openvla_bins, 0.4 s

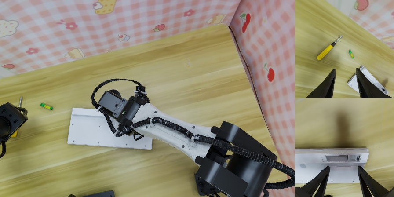R -31 90 733, 0 22 98, 100 7 -2, 67. L -385 54 646, -7 -20 98, 71 -69 -9, 47. Camera 758, 0 -22 -98

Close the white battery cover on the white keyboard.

128 128 128 128 128 128 157 128 128 128 128 128 128 129
